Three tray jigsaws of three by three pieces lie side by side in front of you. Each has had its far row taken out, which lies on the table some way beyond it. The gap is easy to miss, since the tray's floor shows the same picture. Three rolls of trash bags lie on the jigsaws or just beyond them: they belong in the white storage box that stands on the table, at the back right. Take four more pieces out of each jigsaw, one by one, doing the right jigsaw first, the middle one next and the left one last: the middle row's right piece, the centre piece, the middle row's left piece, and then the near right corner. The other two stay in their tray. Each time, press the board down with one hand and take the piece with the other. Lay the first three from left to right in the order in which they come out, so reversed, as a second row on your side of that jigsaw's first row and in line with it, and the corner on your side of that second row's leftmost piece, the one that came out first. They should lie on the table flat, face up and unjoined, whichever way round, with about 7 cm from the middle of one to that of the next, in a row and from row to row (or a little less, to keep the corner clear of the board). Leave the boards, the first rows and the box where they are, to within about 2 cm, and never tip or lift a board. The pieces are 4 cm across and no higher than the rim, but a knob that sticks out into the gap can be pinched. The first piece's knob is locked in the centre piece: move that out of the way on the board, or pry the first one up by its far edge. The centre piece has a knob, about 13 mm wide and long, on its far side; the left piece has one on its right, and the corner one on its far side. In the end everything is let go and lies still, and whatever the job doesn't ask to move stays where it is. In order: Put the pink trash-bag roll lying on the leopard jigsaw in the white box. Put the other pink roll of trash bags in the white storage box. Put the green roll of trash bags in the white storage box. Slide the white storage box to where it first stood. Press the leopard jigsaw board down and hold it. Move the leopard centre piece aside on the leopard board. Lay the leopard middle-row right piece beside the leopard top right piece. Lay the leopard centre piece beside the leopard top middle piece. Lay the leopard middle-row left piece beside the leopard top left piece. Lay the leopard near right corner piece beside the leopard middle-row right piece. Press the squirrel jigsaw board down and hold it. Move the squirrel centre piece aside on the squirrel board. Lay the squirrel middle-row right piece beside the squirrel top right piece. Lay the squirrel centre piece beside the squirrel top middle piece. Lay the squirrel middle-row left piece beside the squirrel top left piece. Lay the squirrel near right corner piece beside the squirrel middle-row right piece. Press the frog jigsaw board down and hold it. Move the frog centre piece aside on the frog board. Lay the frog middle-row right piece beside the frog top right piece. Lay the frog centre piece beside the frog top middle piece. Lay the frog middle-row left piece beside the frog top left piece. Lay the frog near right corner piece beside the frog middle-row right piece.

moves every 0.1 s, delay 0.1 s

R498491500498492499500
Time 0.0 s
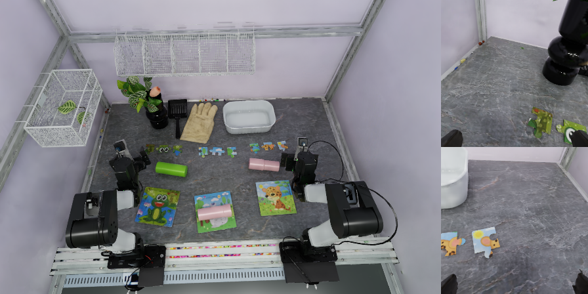C557 R580721387515542590599491487092 L409713383475530592595490529092

R496483499495484498500
R492479498494477497486
R484479500495472497486
R477491499493469496492
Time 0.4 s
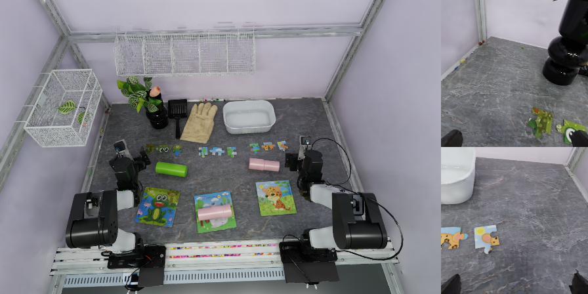C557 R581717386506545589599489499083 L409713383475530592595490529092

R475500496490468496500
R475500495491468496500
R475495495493468497500
R476494495493467497500
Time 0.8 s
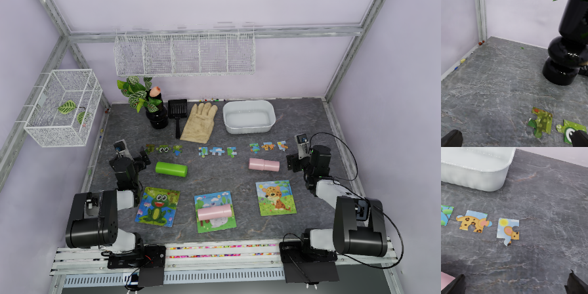C557 R577717385484553583595487527079 L409713383475530592595490529092

R476496494493467497500
R476498493492467497500
R476502490491468498500
R477503488491468498500
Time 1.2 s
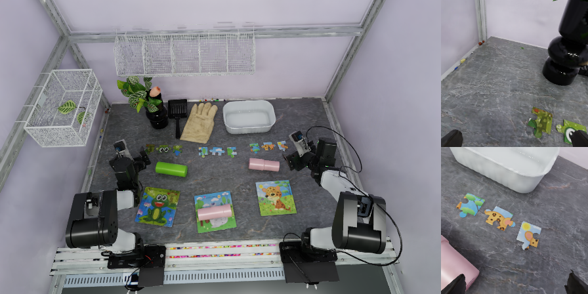C557 R572715385464559572583486554079 L409713383475530592595490529092

R478502487491468498500
R478501486491468499500
R478501485490468499500
R479503483490469499500
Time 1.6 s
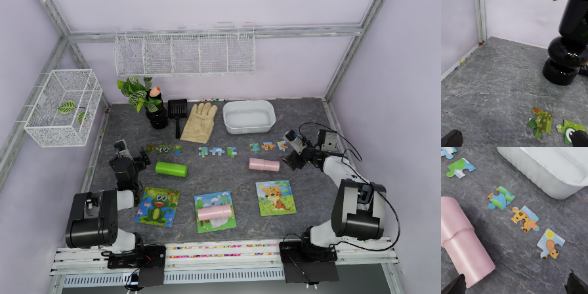C557 R567715384449567554564487576079 L409713383475530592595490529092

R480505482490470500500
R483505482492477501500
R485505483492480502500
R485504485493482502500
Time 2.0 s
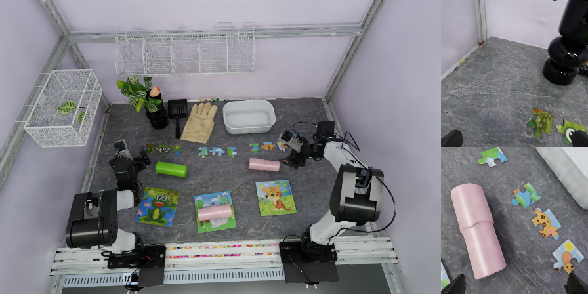C557 R564717382441572536543491590079 L409713383475530592595490529092

R485504489494482502500
R486504489494484503500
R487504488492480502500
R488503489491476502500
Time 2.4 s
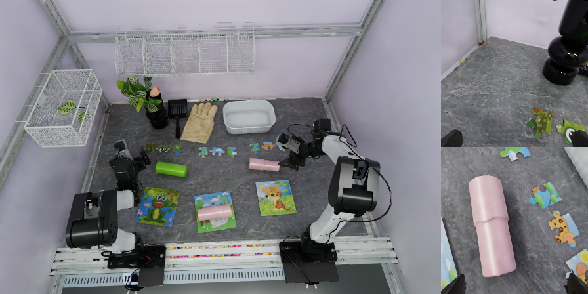C557 R562720381438575523529495596079 L409713383475530592595490529092

R489500490493481502500
R490499487494487503500
R492497483494493503500
R493496488495496503500
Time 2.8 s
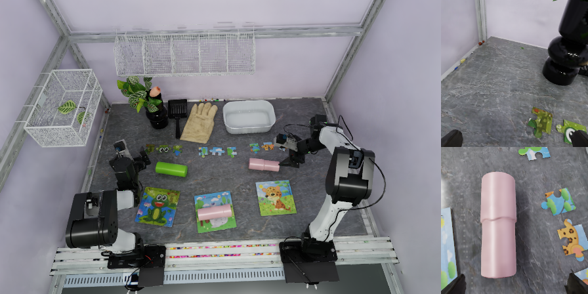C557 R561721381436576511514497599079 L409713383475530592595490529092

R494496492496497503500
R494496493496498503500
R494497495496499503500
R495498496497499503500
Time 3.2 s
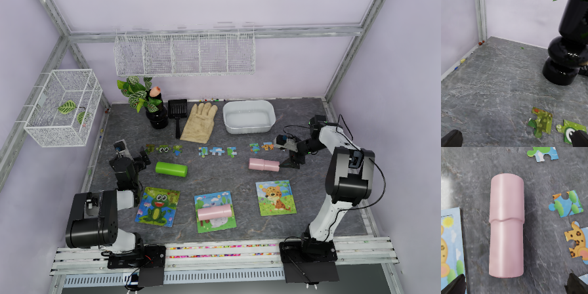C557 R561721380436576508511499599079 L409713383475530592595490529092

R497499498498500503500
R498499499
hold
hold
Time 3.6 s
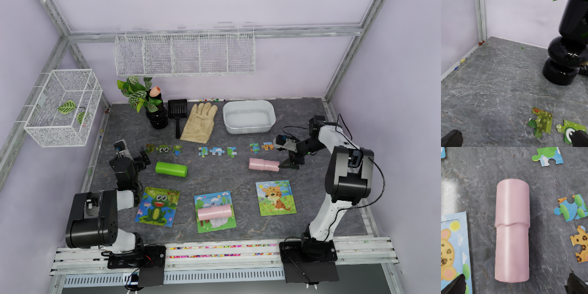C557 R559720378434575506510502599079 L409713383475530592595490529092

hold
hold
R493510499500502499500
R485519497
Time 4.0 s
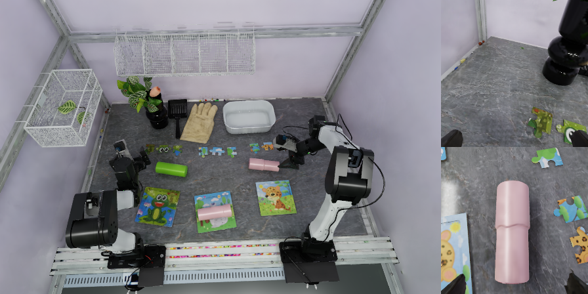C557 R559720379433574506510502599079 L409713383475530592595490529092

R476529497500503499500
R472532500501503499500
R480524506503504499500
R482523510504504499500
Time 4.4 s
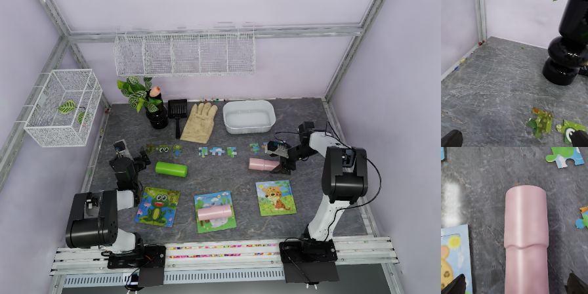C557 R550729376433574504510504599079 L409713383475530592595490529092

R482527511503504499500
R483528508501503499500
R485525506501503499500
R494515507501503499500
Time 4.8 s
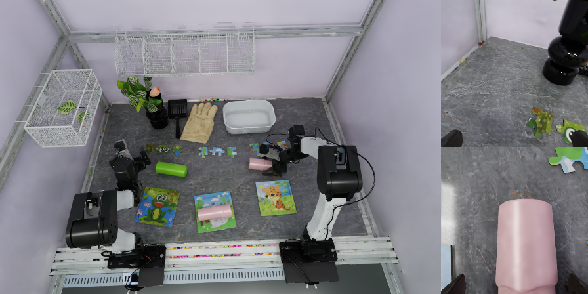C557 R545735377433574505511503599079 L409713383475530592595490529092

R499508506502503498500
R501505504501503498500
R501504502
R502505501500502498460
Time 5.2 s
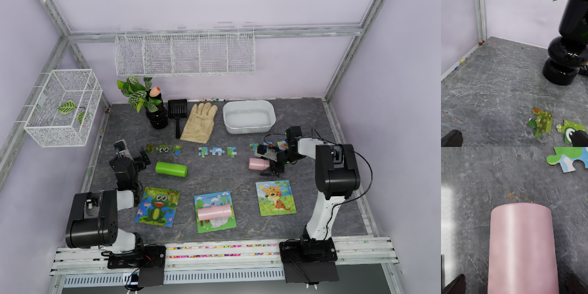C557 R544737378433574506512503599079 L409713383475530592595490529092

R502505500500501498460
R502505499500501498468
R502505499500500498485
R502504499500500498486
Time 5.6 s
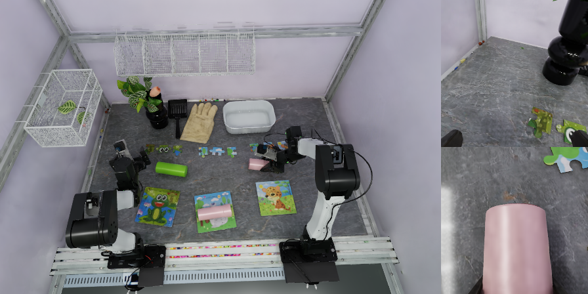C557 R544737379433574507513502599043 L409713383475530592595490529092

R502504498500500498486
R502504498500500498486
R502498498
R502492498
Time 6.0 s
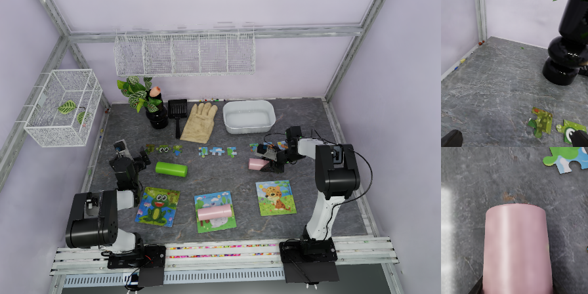C557 R543737379432573508513502599043 L409713383475530592595490529092

R502476498
R502460499
R502443501
R500430505504500500490
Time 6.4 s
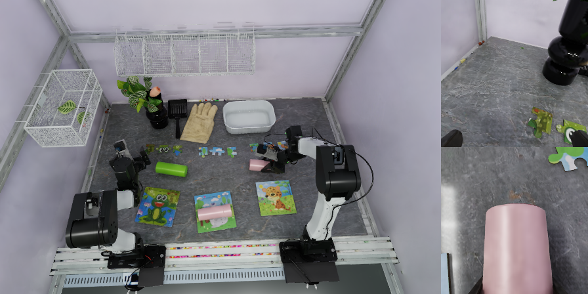C557 R544734377434575505513505599043 L409713383475530592595490529092

R500444504504500500490
R499465499
R500483495
R500488497
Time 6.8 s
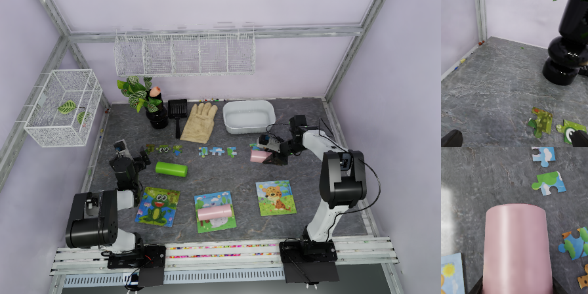C557 R544721379435575508514501599043 L409713383475530592595490529092

R500488500
R500487502
R499487503
R499487504503500501490
